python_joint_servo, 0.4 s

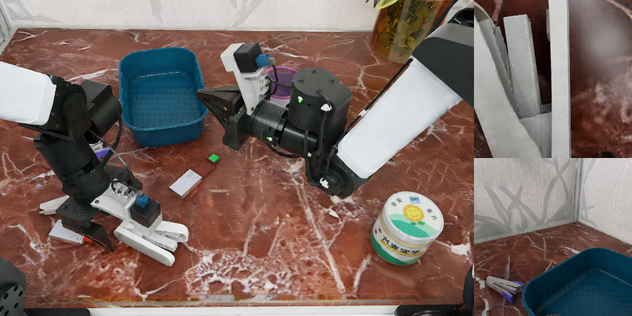R joints 44 111 37 73 -14 0, 311 59 161, 52 85 -1, 85 -52 -1, 0. L joints -20 85 37 -47 19 100, 158 189 19, -19 -29 -94, -87 49 3, 60. Camera -164 24 571, 65 -2 -76, -1 -100 2
right.servo_j([0.776, 1.935, 0.650, 1.266, -0.244, 0.001])
right.gripper.move(0.000)
left.servo_j([-0.348, 1.491, 0.653, -0.815, 0.339, 1.750])
left.gripper.move(0.060)

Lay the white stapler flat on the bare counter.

right.servo_j([0.772, 1.936, 0.652, 1.258, -0.256, 0.003])
left.servo_j([-0.320, 1.441, 0.695, -0.901, 0.338, 1.785])
